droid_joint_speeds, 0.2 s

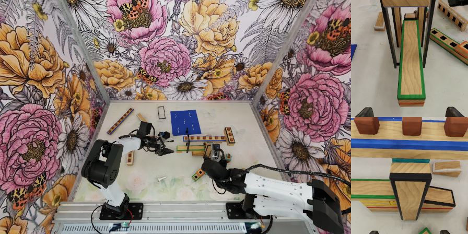R joints 62 61 30 -19 48 41, 229 -140 123, 86 3 -51, 5 -100 1, 55. L joints -16 99 50 -7 60 53, 301 65 100, 3 -91 -41, -100 -2 -1, 64. Camera -124 54 866, 64 -1 -77, -1 -100 1

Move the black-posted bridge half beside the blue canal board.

[-0.25, 0.21, -0.15, 0.62, -0.13, -0.24, 0.40, 0.00, 0.00, 0.00, 0.00, 0.00, 0.00, 0.30]
